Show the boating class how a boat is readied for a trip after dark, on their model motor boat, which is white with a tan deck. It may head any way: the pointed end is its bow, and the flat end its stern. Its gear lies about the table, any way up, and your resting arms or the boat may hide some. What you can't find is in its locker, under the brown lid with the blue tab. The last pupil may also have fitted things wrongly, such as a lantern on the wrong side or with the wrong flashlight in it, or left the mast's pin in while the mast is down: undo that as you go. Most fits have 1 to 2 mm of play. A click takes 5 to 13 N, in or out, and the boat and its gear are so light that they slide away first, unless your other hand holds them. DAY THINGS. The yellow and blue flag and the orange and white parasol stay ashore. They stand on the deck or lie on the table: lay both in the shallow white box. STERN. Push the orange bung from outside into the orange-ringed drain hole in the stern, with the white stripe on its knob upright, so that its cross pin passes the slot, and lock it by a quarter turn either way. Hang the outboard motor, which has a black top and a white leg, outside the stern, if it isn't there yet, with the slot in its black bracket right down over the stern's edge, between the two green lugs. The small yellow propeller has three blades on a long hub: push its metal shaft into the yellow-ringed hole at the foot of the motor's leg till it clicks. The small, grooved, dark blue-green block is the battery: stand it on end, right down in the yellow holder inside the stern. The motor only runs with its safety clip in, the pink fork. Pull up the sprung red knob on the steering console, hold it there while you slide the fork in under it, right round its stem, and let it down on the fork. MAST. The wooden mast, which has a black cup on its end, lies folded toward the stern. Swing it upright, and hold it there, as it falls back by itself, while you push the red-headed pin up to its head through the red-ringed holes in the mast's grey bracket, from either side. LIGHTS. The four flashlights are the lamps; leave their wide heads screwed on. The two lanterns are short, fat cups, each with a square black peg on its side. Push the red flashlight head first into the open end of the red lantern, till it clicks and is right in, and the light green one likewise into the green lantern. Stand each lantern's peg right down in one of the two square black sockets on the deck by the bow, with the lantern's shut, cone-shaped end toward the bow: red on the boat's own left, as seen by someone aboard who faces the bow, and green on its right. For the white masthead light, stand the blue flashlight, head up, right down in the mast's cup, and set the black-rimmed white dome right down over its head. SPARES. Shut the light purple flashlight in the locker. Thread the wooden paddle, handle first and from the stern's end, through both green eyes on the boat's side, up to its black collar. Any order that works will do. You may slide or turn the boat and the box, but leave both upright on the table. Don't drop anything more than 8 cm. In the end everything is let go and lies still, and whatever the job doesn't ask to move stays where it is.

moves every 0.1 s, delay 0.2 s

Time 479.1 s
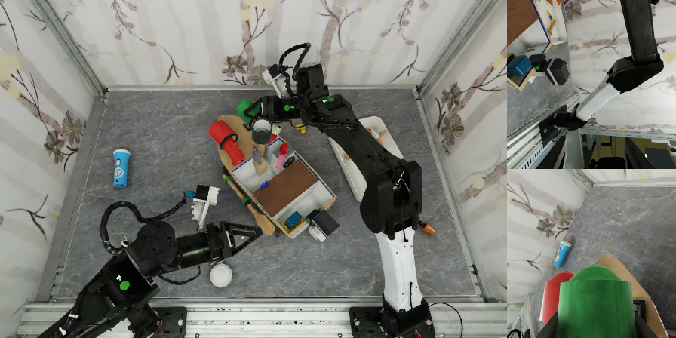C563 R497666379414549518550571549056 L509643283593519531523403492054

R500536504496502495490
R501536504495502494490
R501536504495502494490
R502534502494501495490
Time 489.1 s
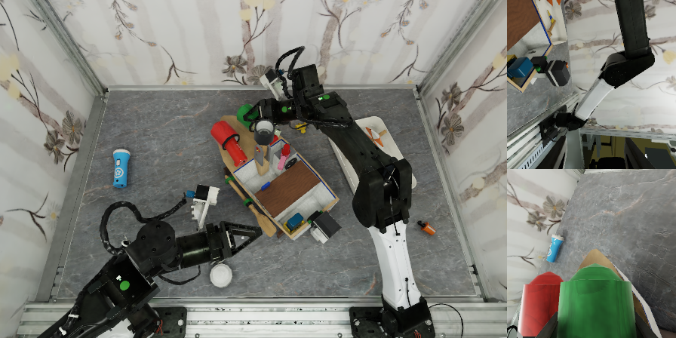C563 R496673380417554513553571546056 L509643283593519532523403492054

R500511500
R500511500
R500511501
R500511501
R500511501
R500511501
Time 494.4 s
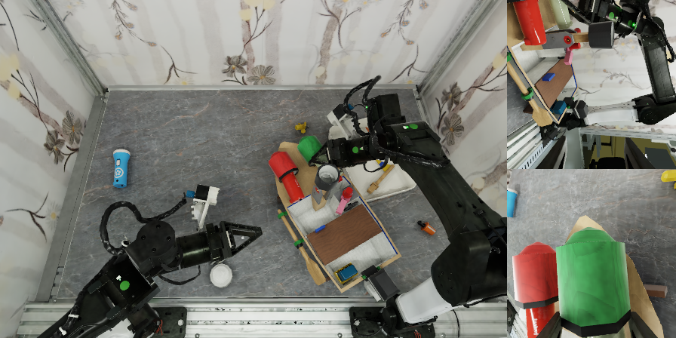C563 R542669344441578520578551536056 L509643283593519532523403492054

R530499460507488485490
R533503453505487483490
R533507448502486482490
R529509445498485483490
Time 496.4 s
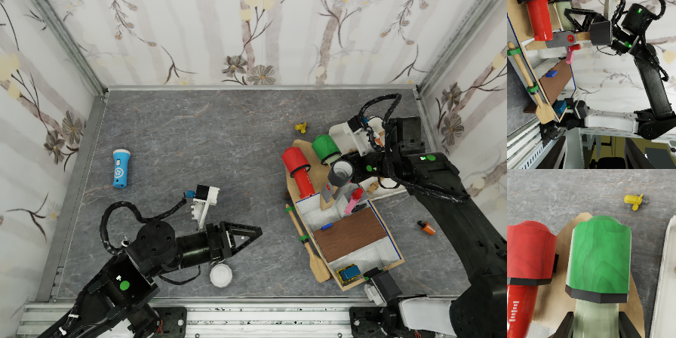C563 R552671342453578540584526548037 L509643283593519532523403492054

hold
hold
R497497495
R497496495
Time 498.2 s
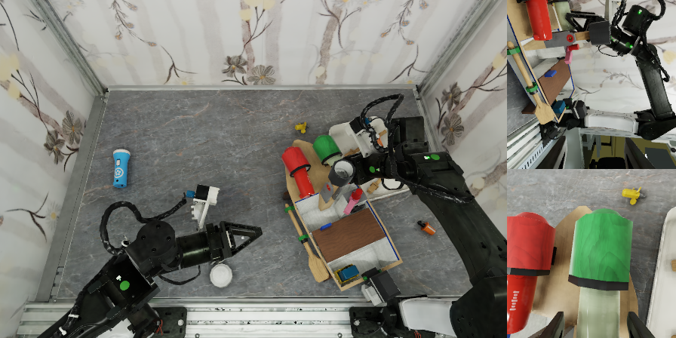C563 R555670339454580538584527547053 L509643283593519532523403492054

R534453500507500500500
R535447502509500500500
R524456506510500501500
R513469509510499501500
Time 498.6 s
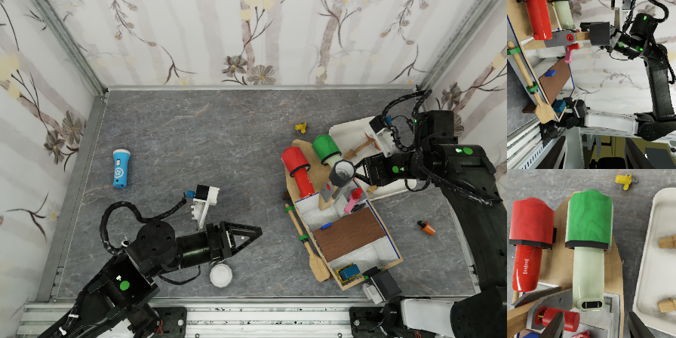C563 R564663334454583533585529544053 L509643283593519532523403492054

R504482511509499501500
R503484515510500501500
R504482519512500500500
R504482521512501500500
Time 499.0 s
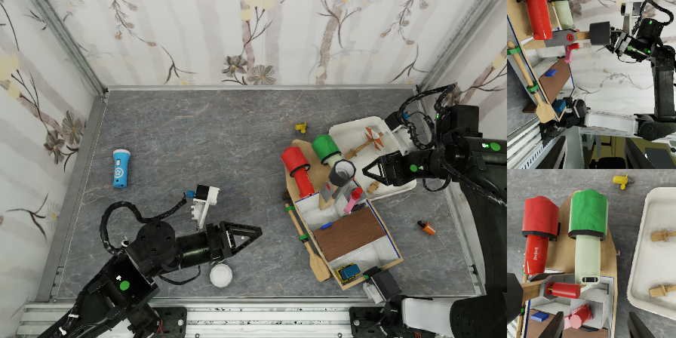C563 R568658331453583531584531545053 L509643283593519532523403492054

R504483521512501500500
R504485519511501500500
R503490515508501500500
R502493511506501500500
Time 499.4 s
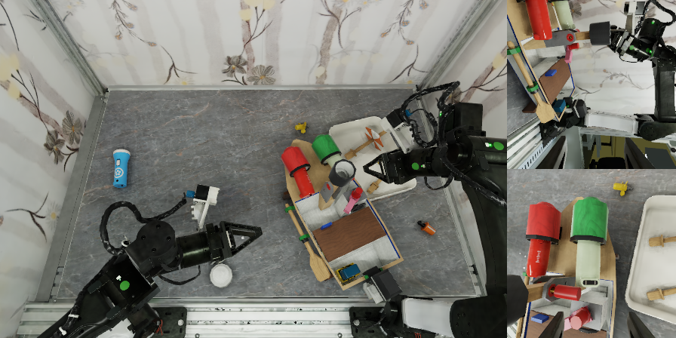C563 R568655333453581534584529546053 L509643283593519532523403492054

R501496508504501500500
R501499504
hold
hold
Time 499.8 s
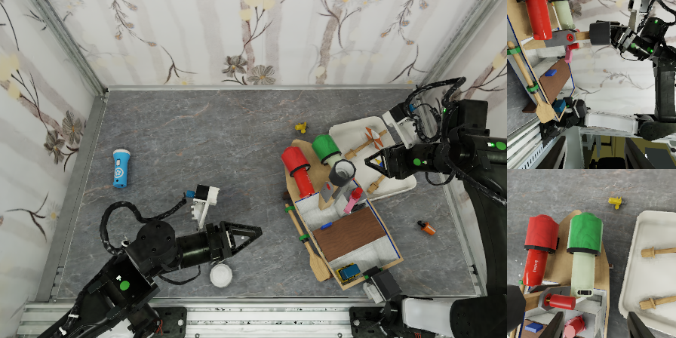C563 R569653336453579540584526548053 L509643283593519532523403492054

R500502498
R500502498
R500502498
R500502498
R500502498
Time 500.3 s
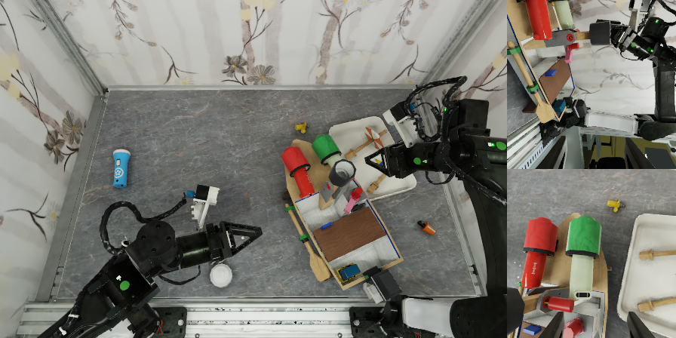C563 R569653337453579541584525548053 L509643283593519532523403492054

R500502498
R500502498
R500502498
R506507485498501499475
R511513473496502499475
R515515464495503499487
R515515461495502499500
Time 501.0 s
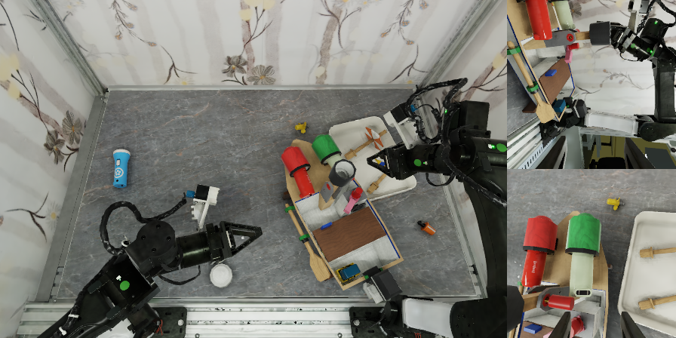C563 R570654335454579540585526546035 L509643283593519532523403492054

R514517460495501499500
R512518460495500499500
R512519459494500499500
R512518459494499499500
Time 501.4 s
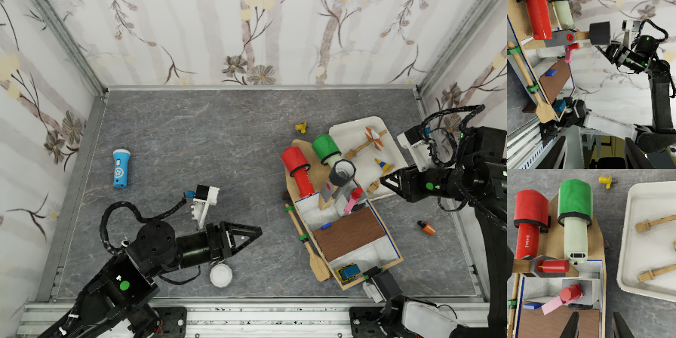C563 R576658323457581540588527539029 L509643283593519532523403492054

R511518459494499500500
R510518458494498500500
R510519456494498500500
R509518457494498500500
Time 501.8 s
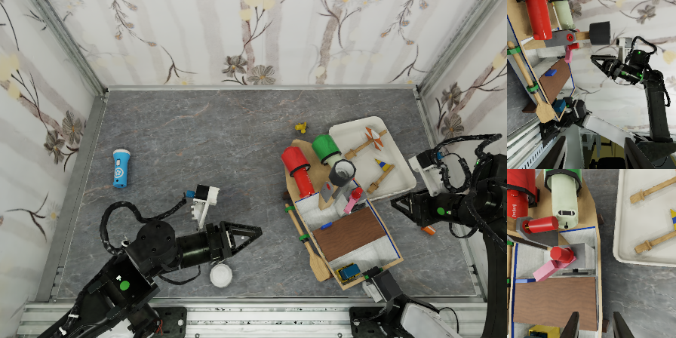C563 R582663312460583539590528533029 L509643283593519532523403492054

R507518458493497501500
R504516462494496501500
R502514466494496502500
R500511471495495502500
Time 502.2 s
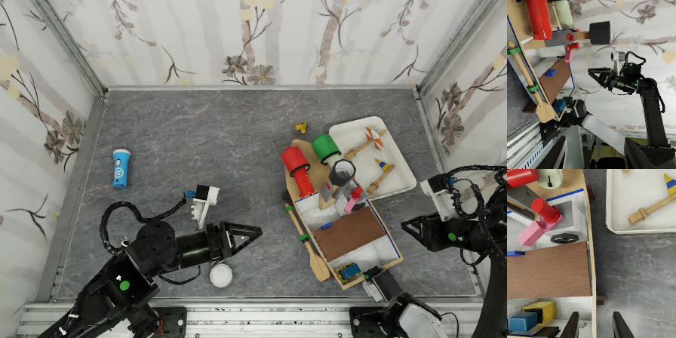C563 R588668300463585537592528527029 L509643283593519532523403492054

R498508476496495502500
R496510481496495502500
R494511484496495502500
R493512487496496502500
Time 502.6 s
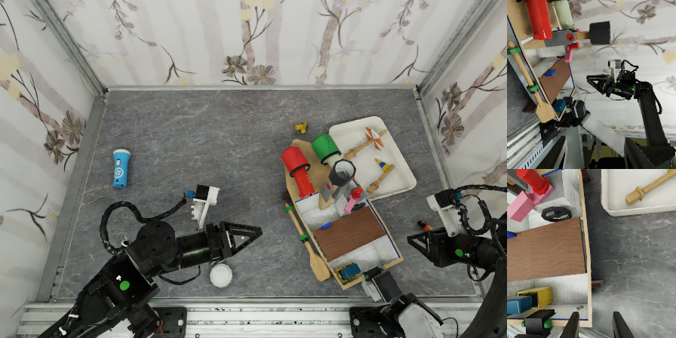C563 R590671294464586536592528526029 L509643283593519532523403492054

R494511488496497501500
R495510489496497501500
R497510489496498501500
R498510490496498501500
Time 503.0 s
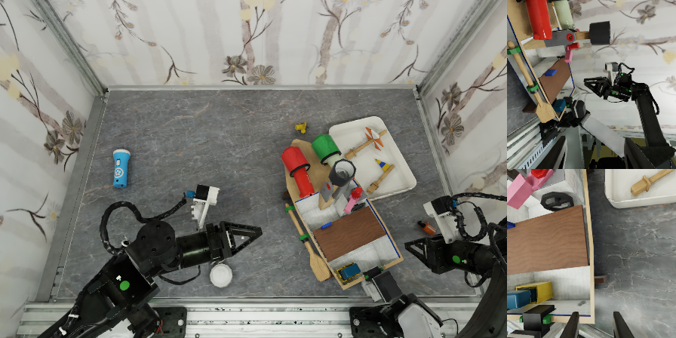C563 R589674291463586535592529527029 L509643283593519532523403492054

R498508492496497501500
R498505494497497500500
R498503495497497500500
R498503495497497501500
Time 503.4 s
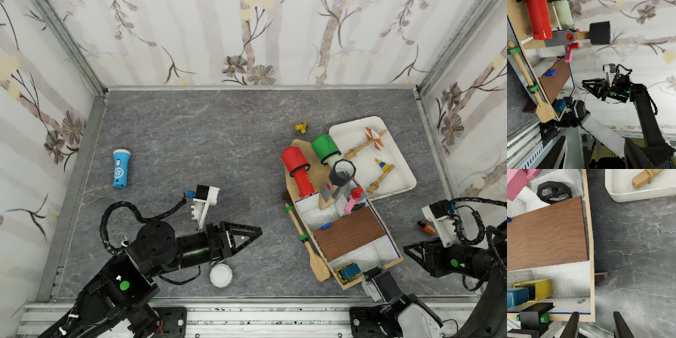C563 R589676290462586534592530526029 L509643283593519532523403492054

R498503495497497501500
R498503495497497501500
R498503495497498501500
R497502496
R497501496
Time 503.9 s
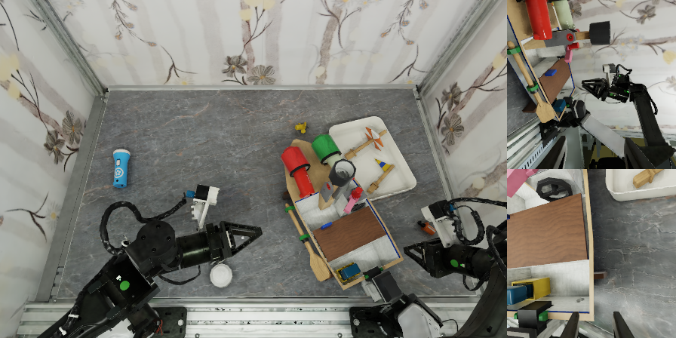C563 R589676289463587533592529527029 L509643283593519532523403492054

R497501497
R498501498
hold
hold
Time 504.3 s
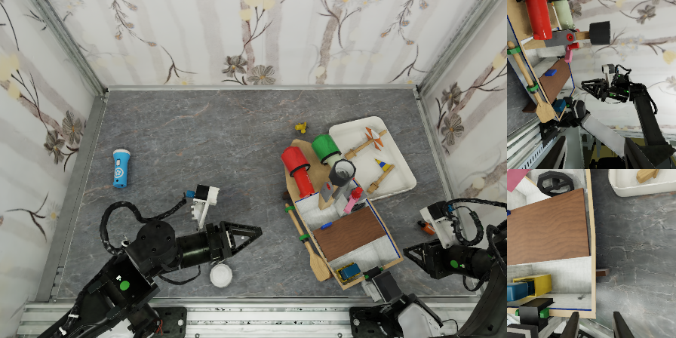C563 R589677288462587531591530528029 L509643283593519532523403492054

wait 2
R495509505
R491516509
R490520512
R495516515503502498500
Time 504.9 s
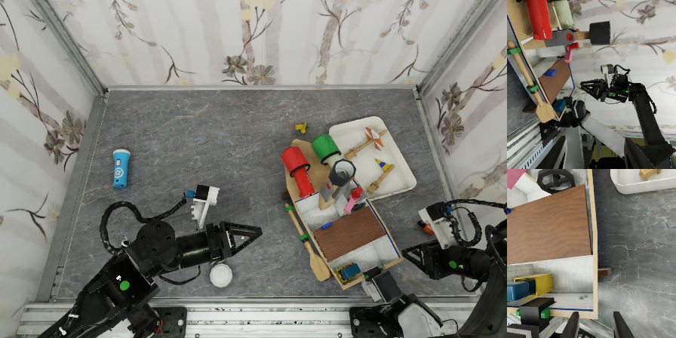C563 R587679288460587529590532528029 L509643283593519532523403492054

R501509515504503498500
R502507515504504498500
R502506514504503498500
R500507513504502499500
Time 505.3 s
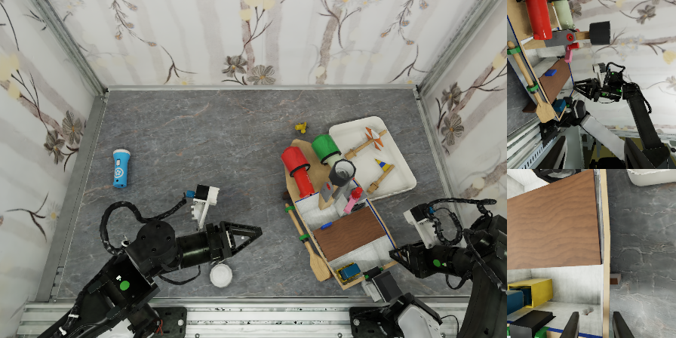C563 R584685289459587527590533529029 L509643283593519532523403492054

R500505512504502499500
R500505512504502499500
R499504512504502499500
R499504511504502499500
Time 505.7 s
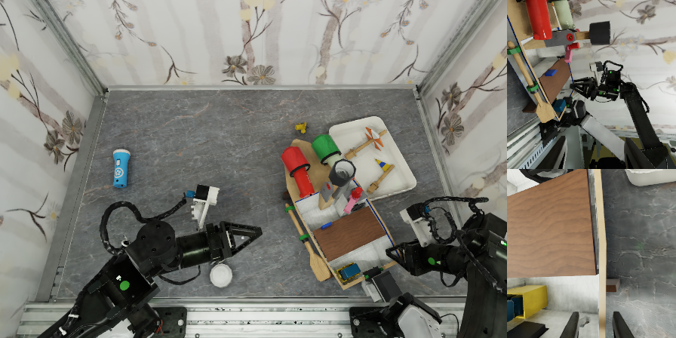C563 R583688290459587527590533528029 L509643283593519532523403492054

R500501510504502498500
R502499509504502498500
R502498508503502499500
R503498507503502499500
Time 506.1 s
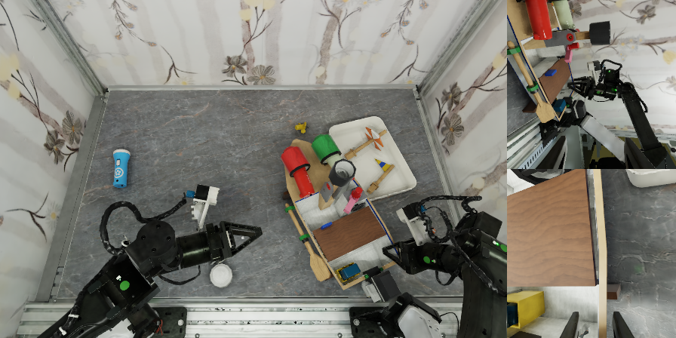C563 R582689291459587528590533528029 L509643283593519532523403492054

R502498506503501499500
R502498506503501499500
R502498506503501499500
R501498504
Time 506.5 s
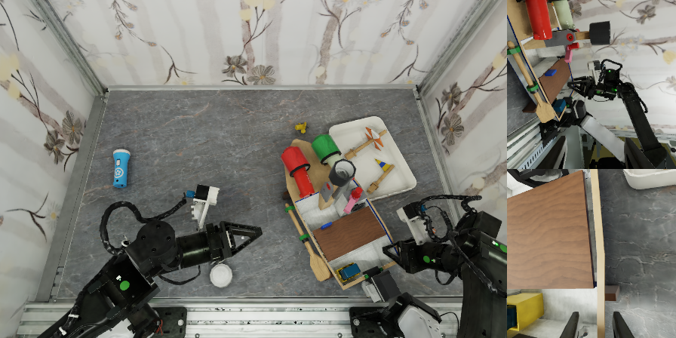C563 R582689292460587529590532528029 L509643283593519532523403492054

R500499503
hold
hold
hold
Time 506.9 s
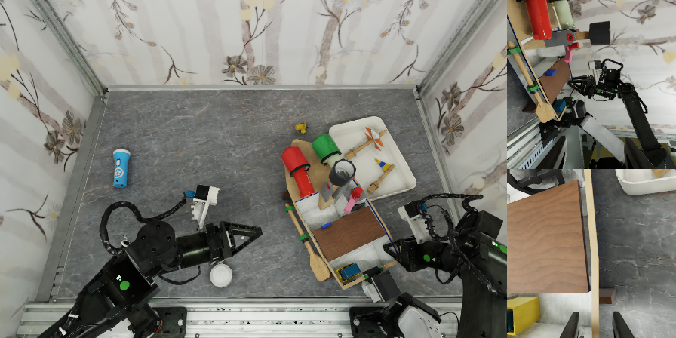C563 R583689293461587531591531527029 L509643283593519532523403492054

R499499500500500500471
R499499500500500500471
R499499499500500500489
R500500500500500500494
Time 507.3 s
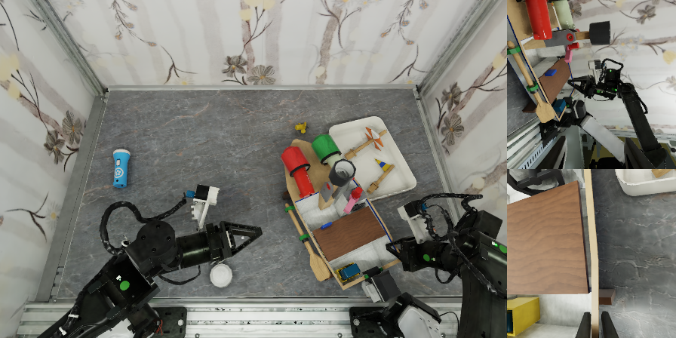C563 R583689293461587531591531527008 L509643283593519532523403492054

R500500500500500500494
R500500500500500500494
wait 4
R493498505
R487496510
R480496515
R477497517
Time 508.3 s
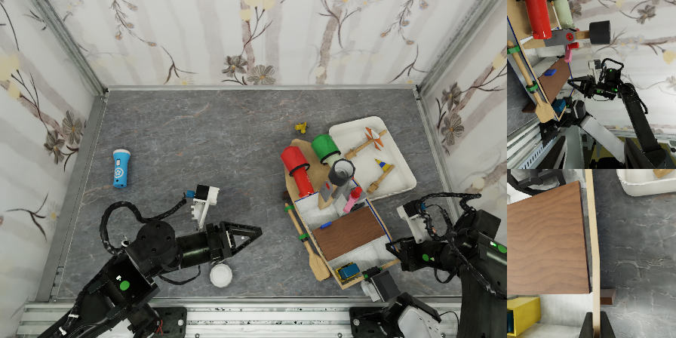C563 R582689294462587531591530528007 L509643283593519532523403492054

R476497520501501502494
R476497522502502502494
R476497524502503502494
R476496526502503502494
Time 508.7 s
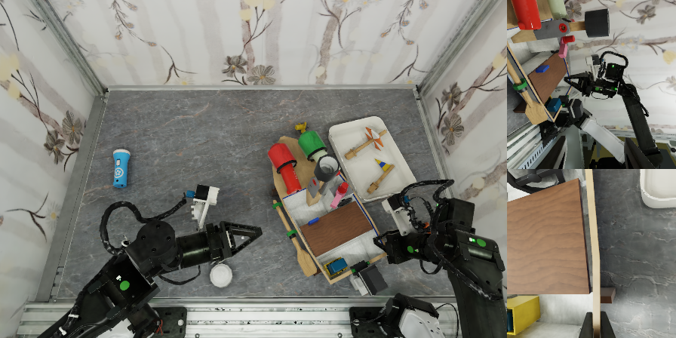C563 R573689298462588528591530530007 L509643283593519532523403492054

R477497528503503502494
R477496530503503502494
R477494532504503502494
R476494533505503502494
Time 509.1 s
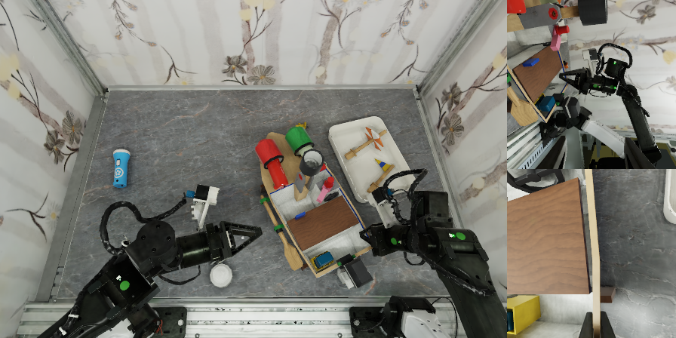C563 R567689301462588527590530530007 L509643283593519532523403492054

R475494533505503502494
R475495533505503502494
R475496533504503502494
R500500500500500500494
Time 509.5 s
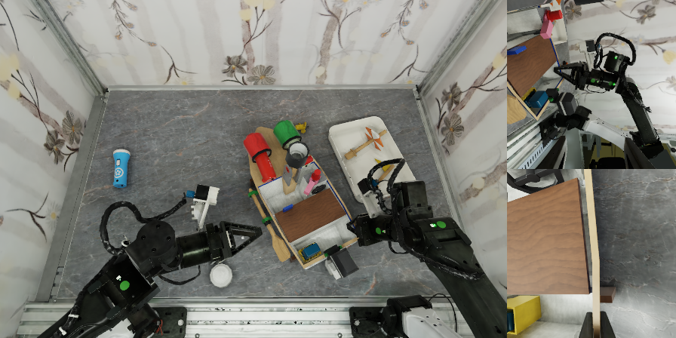C563 R559689307461588527590531531007 L509643283593519532523403492054

R500500500
R505502495
R504501496
R503501498499499499523
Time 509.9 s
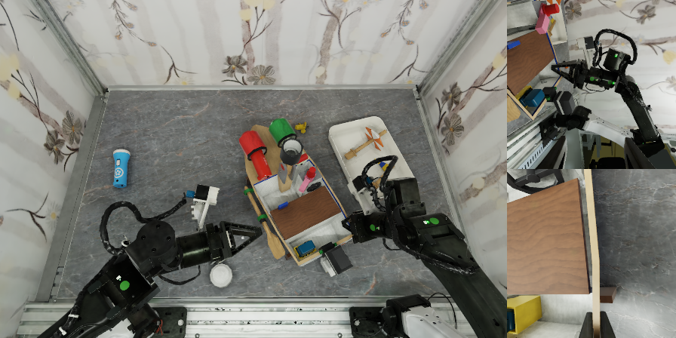C563 R557689308460588527590531531007 L509643283593519532523403492054

R503501498499499499523
R504501498499499499517
R504501500
R503500502
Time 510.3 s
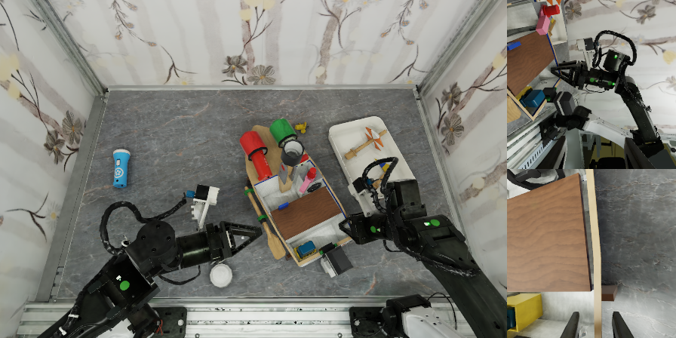C563 R557689307460588525590532531028 L509643283593519532523403492054

R502500502
R501500502
R501499502
hold
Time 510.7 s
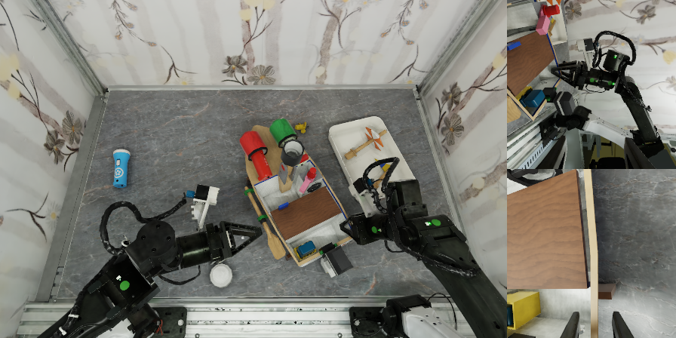C563 R558689307460588525590531531028 L509643283593519532523403492054

hold
hold
R500499502
R500498502
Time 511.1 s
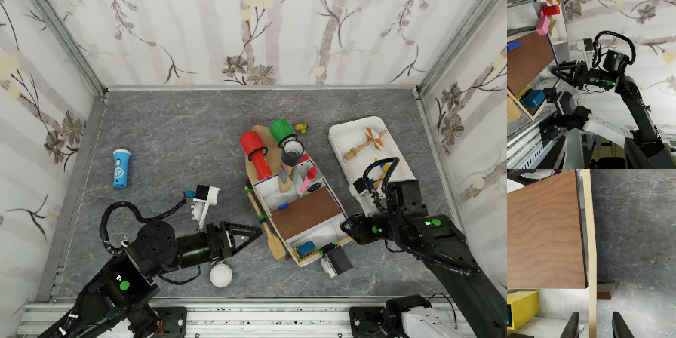C563 R558690307461588525590531531028 L509643283593519532523403492054

R500498502
R500498502
R500498501
hold
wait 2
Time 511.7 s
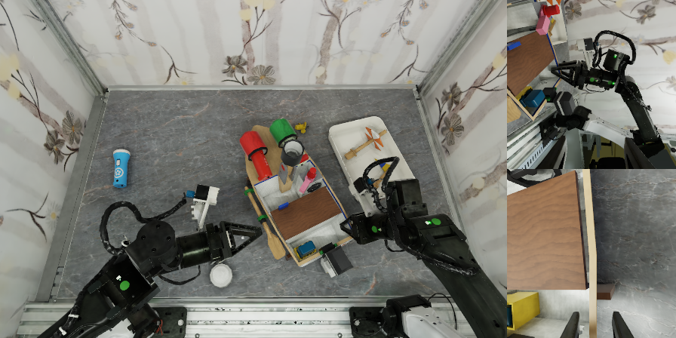C563 R558689307460588525590531531028 L509643283593519532523403492054

R501500501502501501500
R501500501504501501500
R501500501504501501471
R500501500503500501471
R500504499501500501490
R501505499501501500494
R501505499501501500494
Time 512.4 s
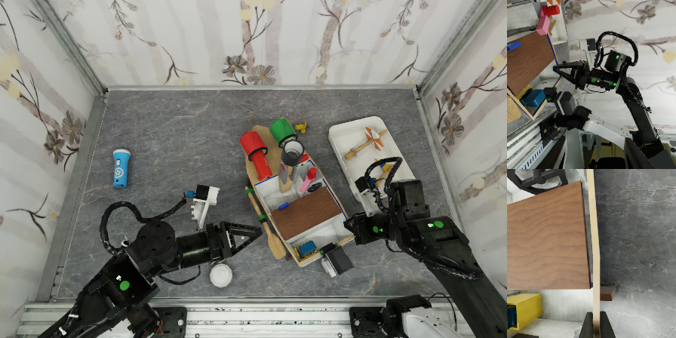C563 R558688307460587528589531532007 L509643283593519532523403492054

R501505499500501500494
R501505499
R501505499
R501505499
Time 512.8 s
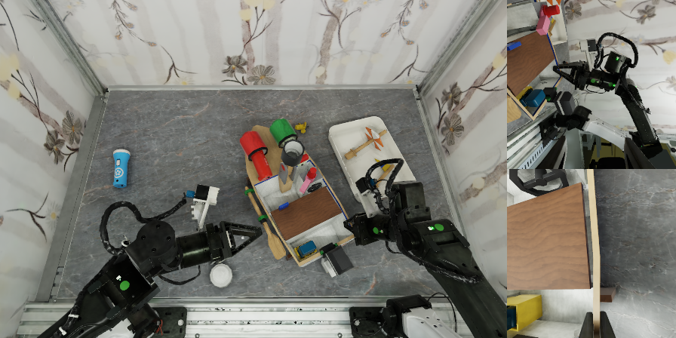C563 R558688307459586530589531532007 L509643283593519532523403492054

R501505499
R501505499
R501505499
R501505499
R501505499
R501505499
R501505499
R501505499
R501505499
R501505499
R499499501
R497494502
R490494507
R485494513
R480493517
R477493520
R475494520
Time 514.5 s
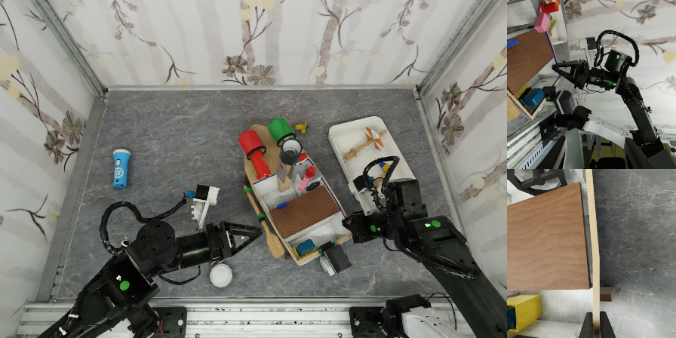C563 R556688309461587529590530532007 L509643283593519532523403492054

R474494521
R473494522
R473494522
R473494523502500502494
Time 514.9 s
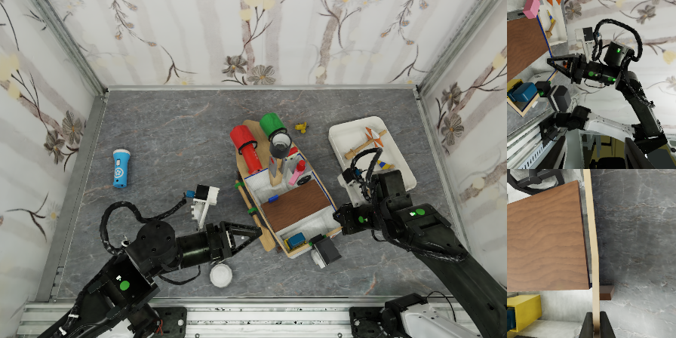C563 R551688313462588528590530531007 L509643283593519532523403492054

R472494523502500502494
R471494523502500503494
R500500500500500500494
R500500500
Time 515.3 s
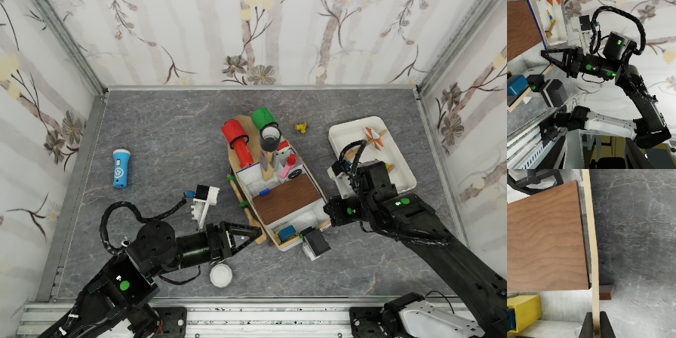C563 R546688318462588527590529531007 L509643283593519532523403492054

R508501492
R506500492
R506500492
R505500493
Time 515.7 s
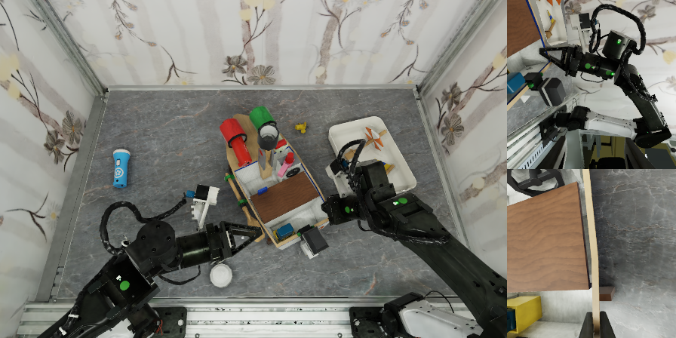C563 R545688319461587529590530531007 L509643283593519532523403492054

R505501493
R505501493
R504500493
R503500493
R501500494
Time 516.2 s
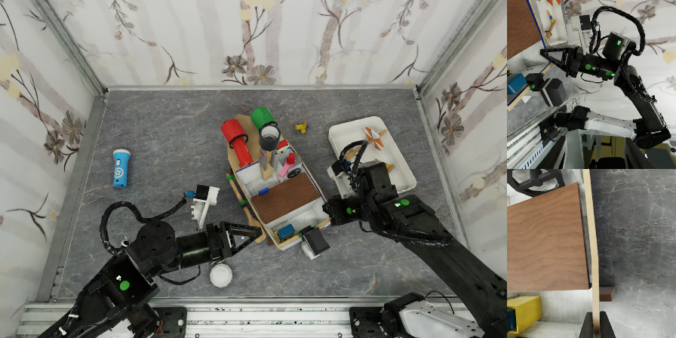C563 R546688318461587529590530531007 L509643283593519532523403492054

R501500495
R500500497
R499500498
hold
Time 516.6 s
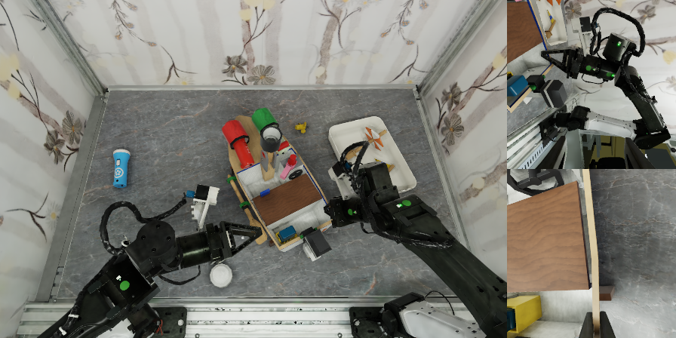C563 R546688317462588528590530531007 L509643283593519532523403492054

hold
R489497507500500501494
R479495515501500502494
R469494524
R459493533502501504494
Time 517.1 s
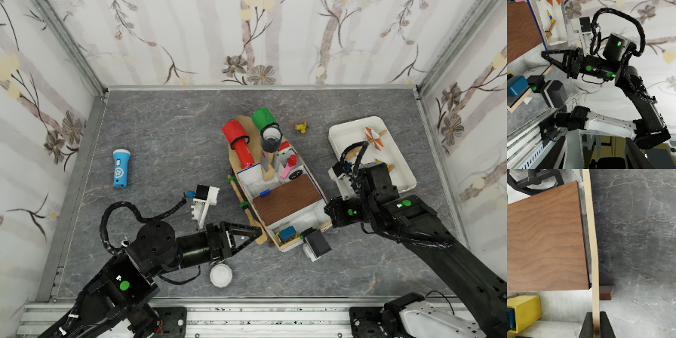C563 R546688317463589527591529531007 L509643283593519532523403492054

R455492537504501505494
R453492540505501506494
R452492542506502507494
R450492545506502507494
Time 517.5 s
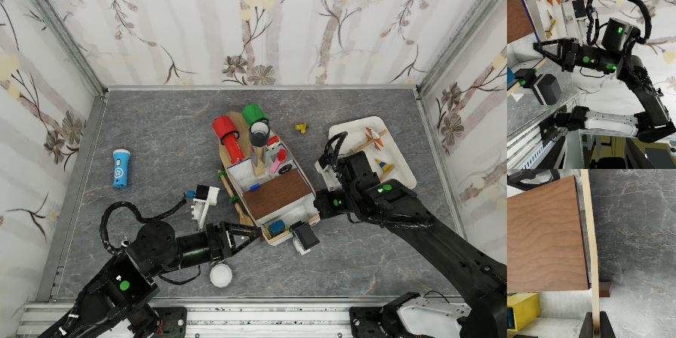C563 R537688323465591523591527531007 L509643283593519532523403492054

R460492538507502507494
R459493539508503507494
R456493541508503507494
R448492547508503507494
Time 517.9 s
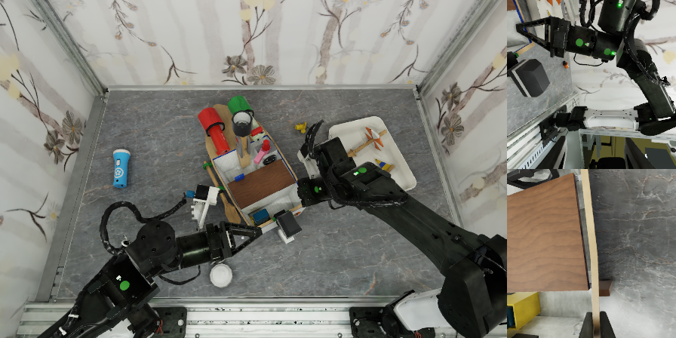C563 R529688329466591522591527531007 L509643283593519532523403492054

R457493541508502508494
R460493538508503508494
R462494536508503508494
R459493538508502508494
